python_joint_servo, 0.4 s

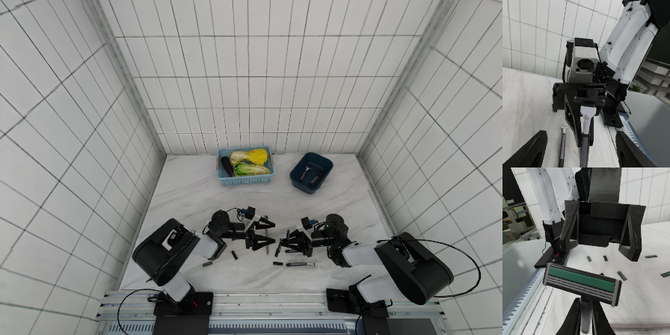R joints 31 84 12 60 -68 -1, 169 -52 145, -6 100 -7, 98 5 -18, 11. L joints -36 94 22 76 59 -16, 186 -7 187, -8 -100 3, -97 9 23, 62. Camera -118 61 892, 65 0 -76, 0 -100 -1
right.servo_j([0.546, 1.463, 0.218, 1.042, -1.184, -0.010])
right.gripper.move(0.011)
left.servo_j([-0.623, 1.645, 0.389, 1.324, 1.029, -0.286])
left.gripper.move(0.062)

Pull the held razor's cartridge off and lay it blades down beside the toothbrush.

right.servo_j([0.546, 1.460, 0.218, 1.047, -1.189, -0.010])
right.gripper.move(0.000)
left.servo_j([-0.644, 1.659, 0.419, 1.311, 1.028, -0.286])
